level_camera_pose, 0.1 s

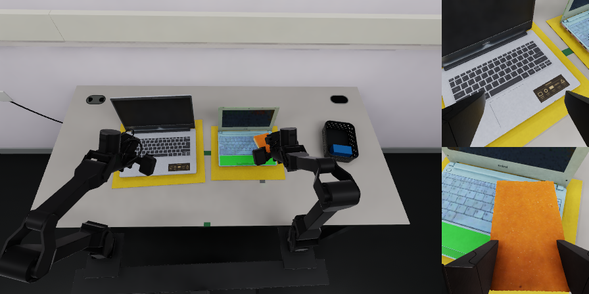R 219 907 517, -21 76 61, 95 2 31, 56. L -268 806 440, 32 71 63, 90 -1 -44, 79. Camera 1000, 2 86 50, 100 -2 0
R555727379479576561595502531056 L433702360532571563590499456079

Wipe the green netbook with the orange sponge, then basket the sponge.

R561730381492577563599501511040 L433702360532571563590499456080
